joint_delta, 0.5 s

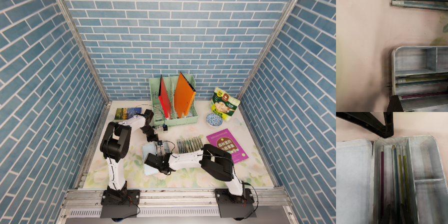R joints 73 122 77 -24 36 56, 227 95 22, 63 10 -77, 16 -99 1, 12. L joints -18 114 76 -49 25 58, 328 123 39, -9 -42 -90, -96 -20 19, 0. Camera -123 64 885, 64 -2 -77, -1 -100 1

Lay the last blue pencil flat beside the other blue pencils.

R501503501513498502501 L498501493503481499500
